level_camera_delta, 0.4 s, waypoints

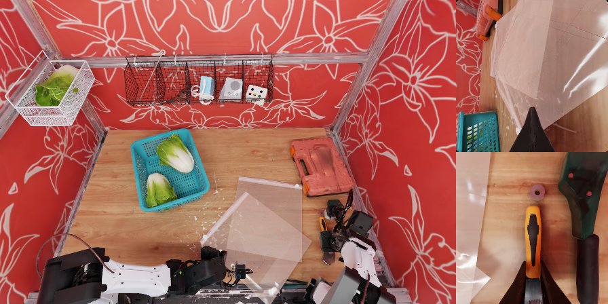R 345 894 290, 0 92 39, 100 0 0, 21. L -27 865 234, 46 66 60, 3 66 -75, 0. Camera 913, -1 79 61, 100 1 0

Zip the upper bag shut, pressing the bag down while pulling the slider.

R500500501500500500520
